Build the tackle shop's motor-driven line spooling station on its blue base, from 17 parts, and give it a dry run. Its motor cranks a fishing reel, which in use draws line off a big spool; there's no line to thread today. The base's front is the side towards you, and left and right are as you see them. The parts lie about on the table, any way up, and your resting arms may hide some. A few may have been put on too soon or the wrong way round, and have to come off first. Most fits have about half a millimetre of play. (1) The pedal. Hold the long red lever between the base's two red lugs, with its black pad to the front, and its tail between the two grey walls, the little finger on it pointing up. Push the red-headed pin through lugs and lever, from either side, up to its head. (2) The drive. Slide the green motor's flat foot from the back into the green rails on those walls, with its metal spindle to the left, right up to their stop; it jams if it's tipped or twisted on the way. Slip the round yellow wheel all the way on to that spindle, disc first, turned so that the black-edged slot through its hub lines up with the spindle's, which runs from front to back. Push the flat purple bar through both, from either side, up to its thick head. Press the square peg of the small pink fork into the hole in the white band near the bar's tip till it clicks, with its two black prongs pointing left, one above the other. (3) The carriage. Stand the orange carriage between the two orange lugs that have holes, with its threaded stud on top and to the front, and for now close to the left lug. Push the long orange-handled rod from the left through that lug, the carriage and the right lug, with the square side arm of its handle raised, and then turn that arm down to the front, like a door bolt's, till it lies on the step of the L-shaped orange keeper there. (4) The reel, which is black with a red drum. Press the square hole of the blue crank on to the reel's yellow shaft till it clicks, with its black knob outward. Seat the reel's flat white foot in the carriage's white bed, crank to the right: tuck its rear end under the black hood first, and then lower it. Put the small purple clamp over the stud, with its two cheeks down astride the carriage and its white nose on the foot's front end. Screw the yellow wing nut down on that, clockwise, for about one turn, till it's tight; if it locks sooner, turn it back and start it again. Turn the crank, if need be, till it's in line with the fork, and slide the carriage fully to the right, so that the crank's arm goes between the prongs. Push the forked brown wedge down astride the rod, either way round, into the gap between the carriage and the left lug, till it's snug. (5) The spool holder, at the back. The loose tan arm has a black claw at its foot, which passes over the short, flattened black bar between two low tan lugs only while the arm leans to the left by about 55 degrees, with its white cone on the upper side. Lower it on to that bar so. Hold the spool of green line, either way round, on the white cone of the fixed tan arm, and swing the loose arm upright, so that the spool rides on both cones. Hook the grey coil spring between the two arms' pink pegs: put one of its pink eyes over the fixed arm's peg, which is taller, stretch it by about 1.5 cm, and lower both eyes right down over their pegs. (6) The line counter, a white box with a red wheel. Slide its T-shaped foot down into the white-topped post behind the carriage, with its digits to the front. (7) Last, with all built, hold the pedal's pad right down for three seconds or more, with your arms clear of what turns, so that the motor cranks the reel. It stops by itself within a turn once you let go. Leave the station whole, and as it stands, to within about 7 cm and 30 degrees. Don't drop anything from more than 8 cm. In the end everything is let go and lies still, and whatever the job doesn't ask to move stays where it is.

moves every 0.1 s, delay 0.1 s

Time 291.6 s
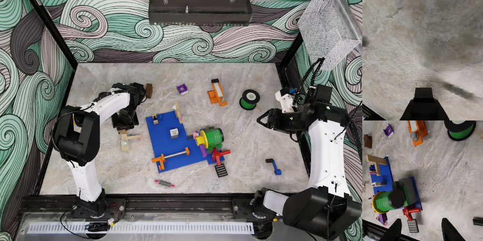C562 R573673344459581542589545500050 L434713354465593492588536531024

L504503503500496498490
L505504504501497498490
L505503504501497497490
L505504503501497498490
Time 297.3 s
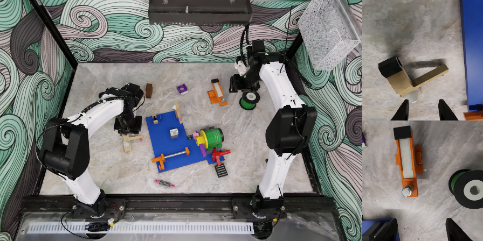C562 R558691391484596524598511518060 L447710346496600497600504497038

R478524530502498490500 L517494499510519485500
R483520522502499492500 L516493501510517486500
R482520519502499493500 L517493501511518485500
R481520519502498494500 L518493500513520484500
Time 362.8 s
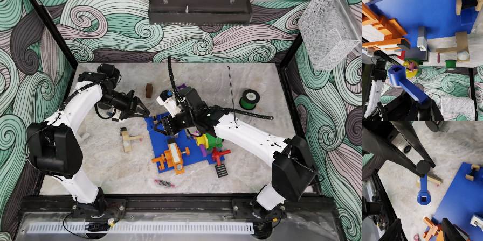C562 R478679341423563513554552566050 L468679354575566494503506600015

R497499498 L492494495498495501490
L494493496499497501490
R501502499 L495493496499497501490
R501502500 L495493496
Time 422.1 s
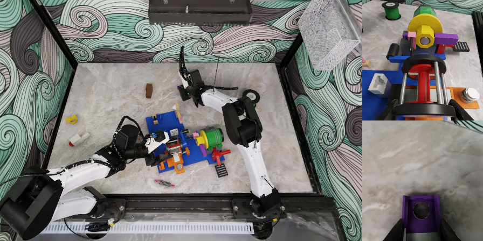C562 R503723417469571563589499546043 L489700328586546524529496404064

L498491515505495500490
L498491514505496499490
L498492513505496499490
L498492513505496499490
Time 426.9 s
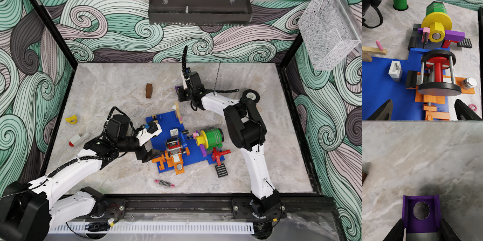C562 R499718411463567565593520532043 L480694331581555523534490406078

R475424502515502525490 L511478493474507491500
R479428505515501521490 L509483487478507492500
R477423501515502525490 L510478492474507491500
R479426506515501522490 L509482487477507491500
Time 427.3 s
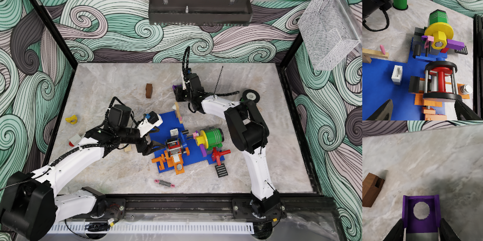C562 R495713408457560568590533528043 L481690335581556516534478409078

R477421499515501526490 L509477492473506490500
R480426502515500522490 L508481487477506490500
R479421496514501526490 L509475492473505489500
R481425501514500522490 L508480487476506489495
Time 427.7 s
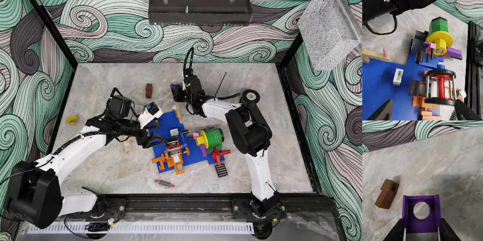C562 R493709406453554570587543525043 L482686338582556511534467412078

R480420495514500526490 L508474493472505488495
R483425499514499522490 L507479488476505489500
R482421492514500526490 L507473493473504488500
R484426497514499522490 L507477488476504488500
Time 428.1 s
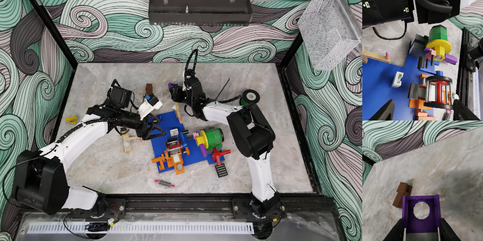C562 R491704402448547571581554523043 L482683342583555505534456417074

R483421490513499527490 L507471494472503487500
R485425495514498523490 L506476489476503488500
R485420488513498527490 L506471495472502486500
R486424493514498522490 L506476490476503487500
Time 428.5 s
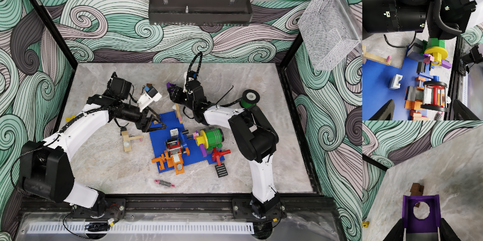C562 R489699398443540572573565521043 L482679346585553500534446423074

R487420486513498526490 L505470497472502485500
R488425491514498522490 L505475491475502486500
R489421484513497527490 L504468497472501485500
R489426490513497523490 L505473491475502486500
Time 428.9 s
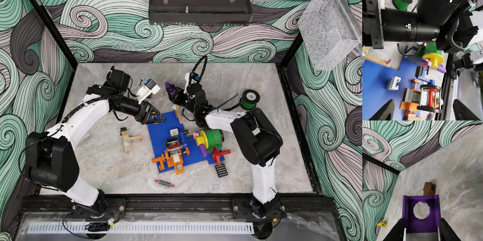C562 R487693394439531573562575521043 L482675350587549496534435432074

R490422481512496527490 L504468499472501484500
R491426487513497522490 L504473493475501485500
R492422479512496526490 L503468499472499483500
R492426486513496522490 L504472493475500485500
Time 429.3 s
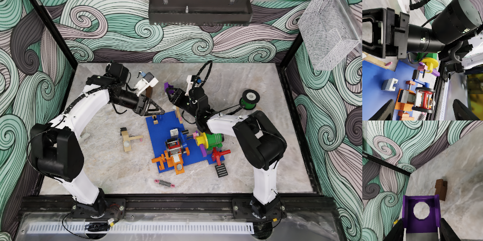C562 R486689389435524572553583519043 L481672354588546492533427440074

R494423478512495526490 L502467501472499483500
R494428484513496522490 L503471497476500484500
R496425475512495526490 L501467503473498482500
R495429482512495523490 L502471497476499484500
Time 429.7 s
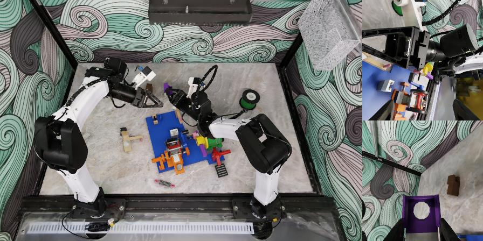C562 R486683384431515571539590519043 L480668358591541490531419450074

R496434486513496519490 L504473495479499485500
R498430480512495523490 L502472498477498484500
R501427469511493527490 L500469505475497482500
R500430472512494525490 L501470505477497483500
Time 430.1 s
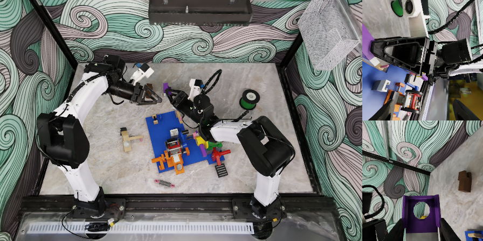C562 R486679379429508569528595517043 L479665362592537489529414458074

R498431481513495521490 L502475499480498484500
R501431477513494523490 L502475498481498485500
R505434469512493526490 L502474504482498484500
R505436468512493525490 L501475506483498484500
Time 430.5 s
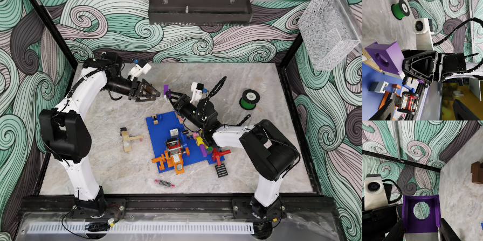C562 R487675373426499567514598517043 L478663365594534490528412462074

R504437469512492524490 L502478501483499485500
R505438471512493523490 L504479494484499486500
R506441471512493522490 L505479492486500486500
R505444474512494520490 L505478492487500486500
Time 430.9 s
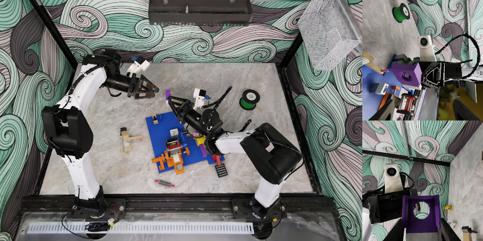C562 R488673367424492565502599515043 L477663367594533490528410465074

R504448478512495517490 L505478492487500486500
R504451481512496515490 L505480494489500487500
R504454483512496513490 L504482495491500488500
R504456484511496512490 L504485497493500490500
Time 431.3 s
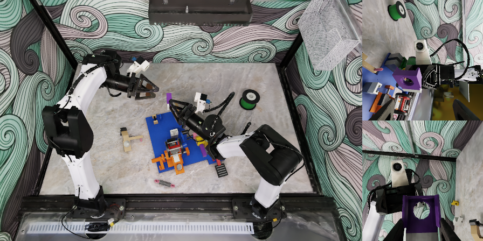C562 R488672363423488563495599514043 L477661366595528488524407471074

R504457484511496512490 L503487498495500492500
R503458484511497511490 L502490499498499494500
R502456486512497511490 L501493499499500496500
R501455488512497511490 L501497500
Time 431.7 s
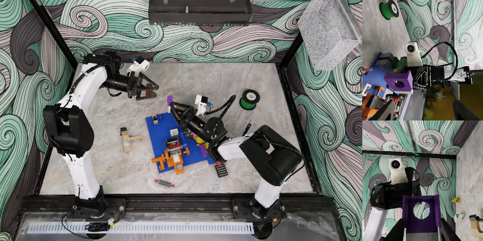C562 R489673360422488561493599511043 L478658366597521487517404476074

R502453491513498511490
R502454491513498510490
R502455491512498509490
R502456492512498509490
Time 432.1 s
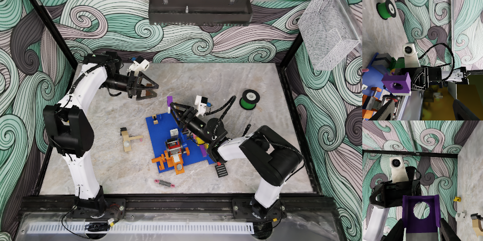C562 R489672360422486561492599512043 L478658365597519487516404477074

R501460493511499509490
R500472495509499507490
R499484498505500504490
R499490500503500502490
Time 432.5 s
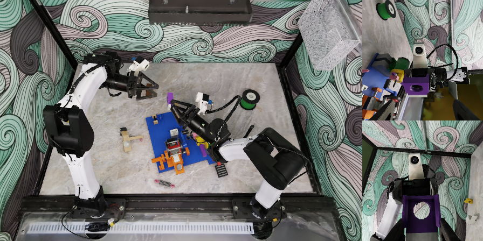C562 R490663358422476558485597520043 L478658365597519487516404476074

R499494501
R499496502
hold
hold
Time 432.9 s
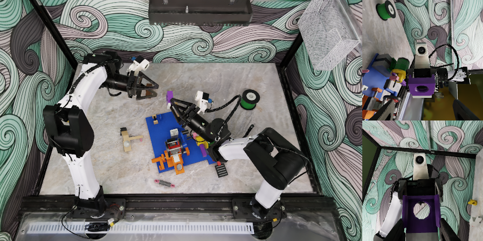C562 R489661358423474558483596522043 L478657365597519487516404476074

hold
R500502500
R500502500
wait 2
R500502500
hold
R500502501
R500502500
R500502500
R500502500
R500503501
R500503501
R500503500
R500503500 L507501498500498500500
R500502500 L514502496
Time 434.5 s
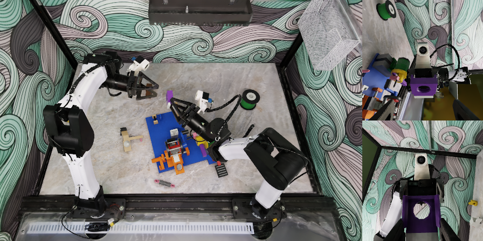C562 R489661358423473558483596522043 L478658366597520487516404476074

R500502500 L517499498501497500500
L520488503505497499500
L519485505507497499500
L516488503505498499500
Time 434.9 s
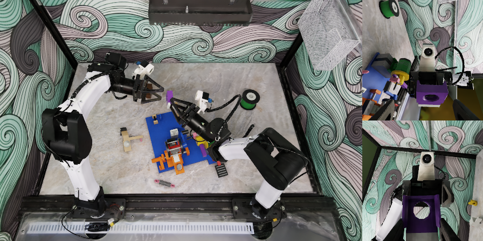C562 R489661358423474558484596522043 L483661365597520489518404480074

L512491501504498499500
L509492499503499499500
L507492496503499499500
L507490495504500499500
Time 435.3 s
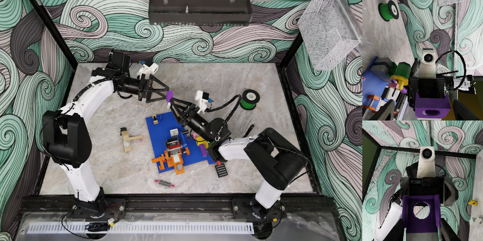C562 R489661358423474558484596522043 L487662366597520490518404480074

L507490493504500499500
L507490492504500499500
L505490492504500499500
L504490493504500499500
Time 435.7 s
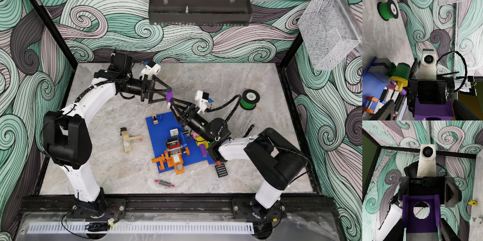C562 R489661358423474558484596522043 L489663366597520489518404481074

L502489494505500499500
L501490494504500499500
L501489494504500499500
L501489494504500499500
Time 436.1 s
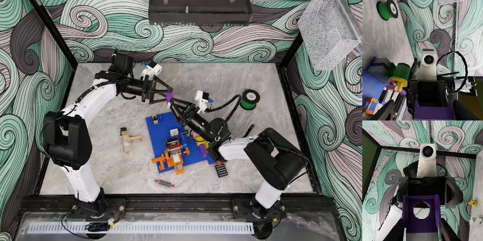C562 R489661358423474558484596522043 L490663365597520489518404481074

L501489494504500499500
L500489494504500499500
L500490495504500499500
L500494497503500499500
